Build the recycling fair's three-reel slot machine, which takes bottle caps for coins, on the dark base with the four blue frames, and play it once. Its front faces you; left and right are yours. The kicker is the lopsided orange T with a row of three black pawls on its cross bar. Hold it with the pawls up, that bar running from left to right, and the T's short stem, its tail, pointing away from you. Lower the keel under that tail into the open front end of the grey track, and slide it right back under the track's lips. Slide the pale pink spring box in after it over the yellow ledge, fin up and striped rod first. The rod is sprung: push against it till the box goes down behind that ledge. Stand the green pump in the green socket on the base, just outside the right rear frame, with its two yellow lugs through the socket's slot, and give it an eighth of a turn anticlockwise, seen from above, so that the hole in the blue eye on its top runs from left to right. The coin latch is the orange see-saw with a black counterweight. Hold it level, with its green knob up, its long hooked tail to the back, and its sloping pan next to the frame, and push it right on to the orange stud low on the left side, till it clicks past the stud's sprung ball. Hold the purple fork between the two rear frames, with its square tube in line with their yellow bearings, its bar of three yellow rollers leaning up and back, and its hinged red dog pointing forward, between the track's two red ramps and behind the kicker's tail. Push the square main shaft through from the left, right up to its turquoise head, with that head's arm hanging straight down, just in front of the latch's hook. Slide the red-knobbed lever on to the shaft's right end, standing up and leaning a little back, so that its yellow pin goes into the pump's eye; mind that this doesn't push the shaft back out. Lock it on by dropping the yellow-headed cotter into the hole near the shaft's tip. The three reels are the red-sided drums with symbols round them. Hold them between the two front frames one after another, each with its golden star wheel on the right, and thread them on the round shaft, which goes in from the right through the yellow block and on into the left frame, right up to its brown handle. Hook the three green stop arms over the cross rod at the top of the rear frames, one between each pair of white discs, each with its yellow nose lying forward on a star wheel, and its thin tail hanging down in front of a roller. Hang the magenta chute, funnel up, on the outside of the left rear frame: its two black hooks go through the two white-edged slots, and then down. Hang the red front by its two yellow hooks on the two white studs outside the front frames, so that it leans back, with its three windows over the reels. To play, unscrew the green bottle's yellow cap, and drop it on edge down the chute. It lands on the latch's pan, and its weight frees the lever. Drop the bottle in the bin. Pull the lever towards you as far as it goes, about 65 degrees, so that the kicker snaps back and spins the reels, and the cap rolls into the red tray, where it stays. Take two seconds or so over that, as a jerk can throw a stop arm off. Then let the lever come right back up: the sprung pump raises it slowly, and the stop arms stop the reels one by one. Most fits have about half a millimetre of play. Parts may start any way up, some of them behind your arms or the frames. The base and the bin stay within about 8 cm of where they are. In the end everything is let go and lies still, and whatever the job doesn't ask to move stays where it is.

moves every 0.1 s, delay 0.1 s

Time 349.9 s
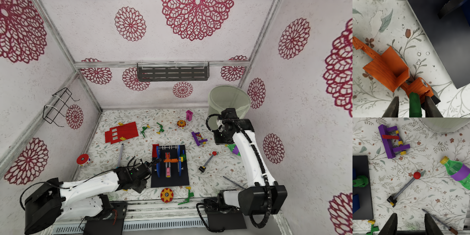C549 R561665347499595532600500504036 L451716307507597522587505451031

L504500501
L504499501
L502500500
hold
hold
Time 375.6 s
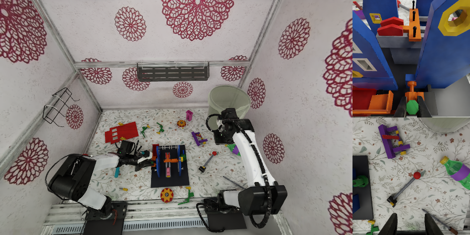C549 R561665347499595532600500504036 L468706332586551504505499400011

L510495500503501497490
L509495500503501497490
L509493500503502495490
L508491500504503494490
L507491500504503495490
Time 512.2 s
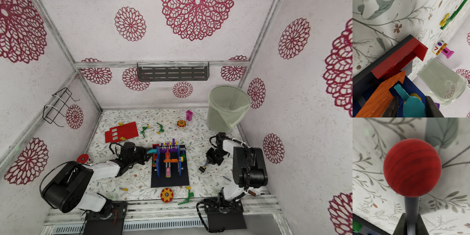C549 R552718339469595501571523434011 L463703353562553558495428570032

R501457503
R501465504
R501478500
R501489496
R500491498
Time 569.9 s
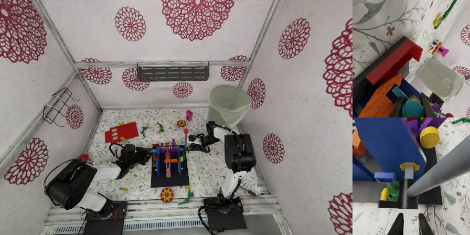C549 R525703356423564493491499600020 L463703353560548563495423563020

R501500497 L506499501
R501500497 L505499501
R500500497 L505499500
R500500498 L505499501
L506499501
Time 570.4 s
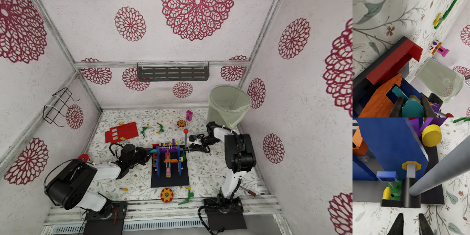C549 R525704355423564493491500600020 L463703353560548564495423563020

L506499501
L506499501
L506499501
L506499501
L506499501
L505499500
L505499500
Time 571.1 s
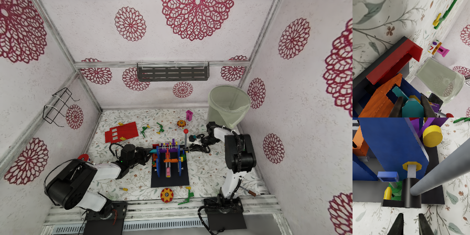C549 R525703355423564493491500600020 L463703353560548564495423563020

L505499501
L504499500496501498514
L503499500491501498513
L503499500491501498511
L504498500493502498500
L503497499496501498500
L502497499497501498500
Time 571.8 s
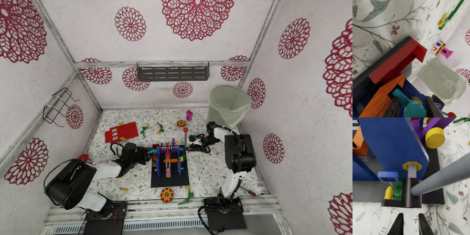C549 R525703355423564493491500600020 L464704353560552560496426567032

L503495500498501497500
L503494501499501497500
L502494501
L502495501
L502496501
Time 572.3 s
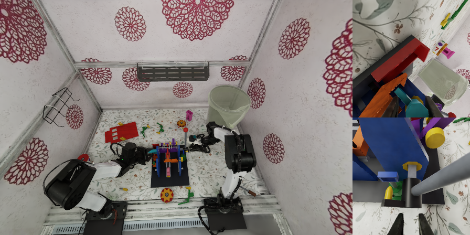C549 R525703355423564493491500600020 L464704353561553559496428569032

L501497501
L501498501
L501498501
L501498501
L501498501
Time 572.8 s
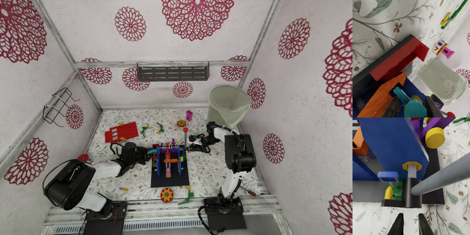C549 R525703355423564493491500600020 L464703353562552559495428569032

L501498501
L501498501
L501498501
L501498501
L501498501
L501498501
L501498501
L501498501
L501498500
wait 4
L501499500500500500469
L502499500500500500469
L501500501499499499481
L501500501499499499481
L501500501499499499481
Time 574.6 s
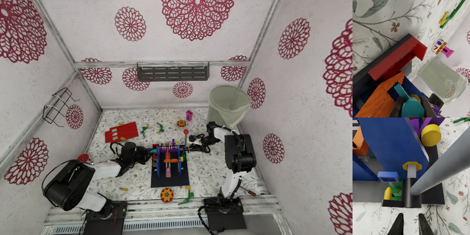C549 R525703355423564493491500600020 L464703353562552559496427569020

L504500501
L505500501
L506500502
L505500502
L505500502500499499490
L505500502501499499490
L504500502502499499490
L504500502503499499490
L503500502503499499490
L502500502504499499490
L501500502504499499490
L501500501504499499490
L501500501503499500490
L501500501503499500490
L500500501503499500490
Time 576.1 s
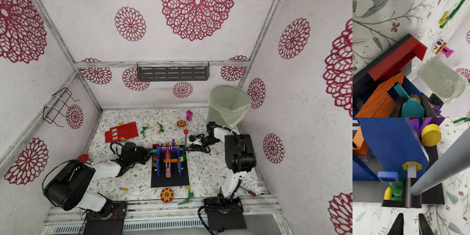C549 R525703355423563493491500600020 L464703353562552559496427569020

L500500501503499500490
L500500501503499500490
L500500501503499500490
L500500501503499500490
L500500501503499500490
R498499499 L500500501503499500490
R495499499500499501500 L500500501503499500490
R493499499 L500500501503499499490
R491499499 L500500501503499500490
R490499499 L500500501503499500490
R489498499500500502500 L500500501503499500490
R490498499 L500500501503499500490
R489498499 L500500501503499500490
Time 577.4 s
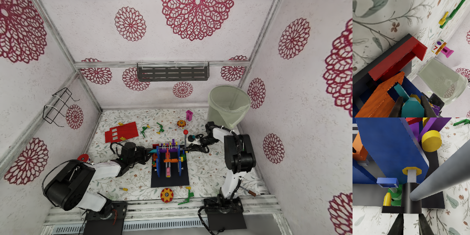C549 R523703355422562493491500600020 L464703353562552559496427569020

R487498499 L500500501503499500490
R486498499500499501500 L500500501503499500490
R489498499 L500500501503499500490
R489498499501499501500 L500500501503499500490
R489498500 L500500501503499500490
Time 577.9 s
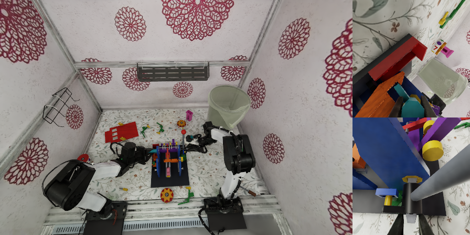C549 R520703355422562493491500600020 L464703353562552559496427569020

R489498500 L501500501503499500490
R488497499501498502500 L501500501503499500490
R486496498501497503500 L501500501503499500490
R485495498502497504500 L501500501503499500490
R483495498502496504500 L500500501503499500490
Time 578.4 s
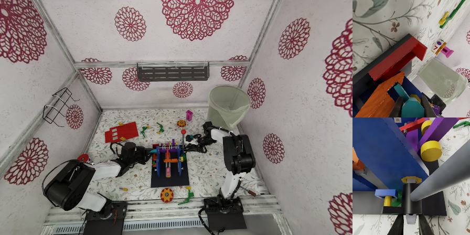C549 R520703355422562493492502600020 L464703353562552559496427569020

R482494497502496505500 L500500501503499499490
R480493497503495505500 L500500501503499499490
R480493497503495505500 L500500501503499500490
R500500500500500500500 L500500501503499500490
L500500501503499500490
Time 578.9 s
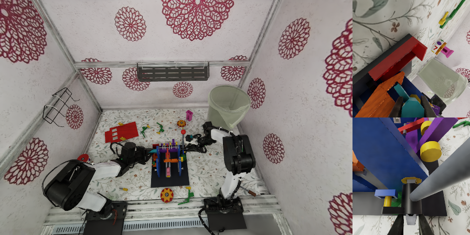C549 R519703355422562493493502600020 L464703353562552559496427568020

L500500501503499500490
L500500501503499500490
R501500500 L500500501503499500490
R504501501501499500500 L500500501503499500490
R506501501 L500500502503499500490
R507502501502498499500
R509502501
R507502500
R505502500
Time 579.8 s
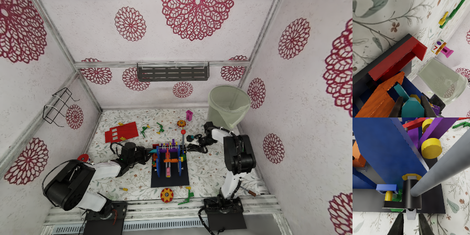C549 R521703355422562494492500600020 L464703353562552559496427568020

R503502501
R503502501
R502502501 L499500501
R502502502
R502502502
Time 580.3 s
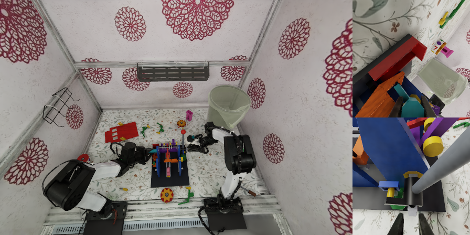C549 R522703355422562493491499600020 L464703353562552559496427568020

R502503501 L500500501
R501504500
R501503499 L500500501
R500502500 L501500501
hold
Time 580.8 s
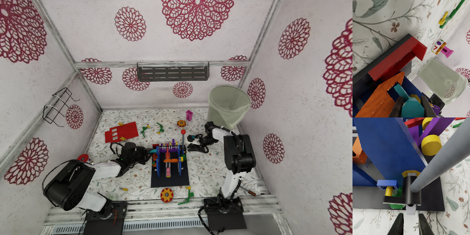C549 R522703355422562493491500600020 L464703353562552559496427568020

hold
R498501499 L500500502
R495501499
R492501499500499499500 L500500501
R491500500 L499500501
R492500500
R493500501501500500500
R493499502 L500500501
R492498502502500501500
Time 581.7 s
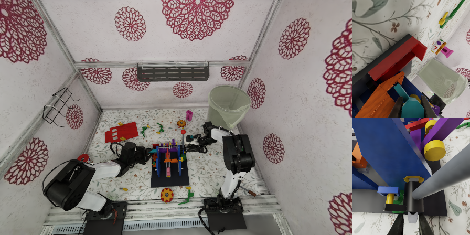C549 R520703354422562492490501599020 L464703353562552559496427568020

R491498501
R490497500502499502500
R488496499502499503500
R487495499502498504500
R486495498502498504500
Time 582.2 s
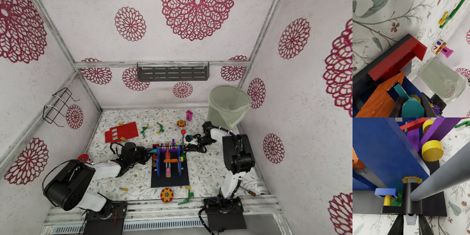C549 R519703355422562492491502600020 L464703353562552559496427568020

R484494498503497505500
R483493497503497505500
R481492497503496506500
R480492497504496506500
R480492497504496506500
